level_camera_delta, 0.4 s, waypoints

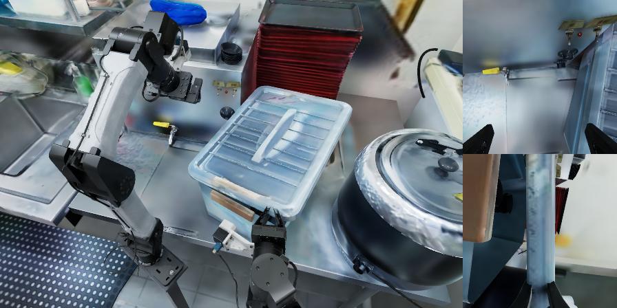R 90 521 302, 18 2 98, -12 -99 4, 15. L -135 433 604, 17 83 53, 95 -1 -30, 94. Camera 784, 0 74 67, 100 0 0

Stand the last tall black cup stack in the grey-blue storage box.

R498506497513501509485 L500500500500500500501
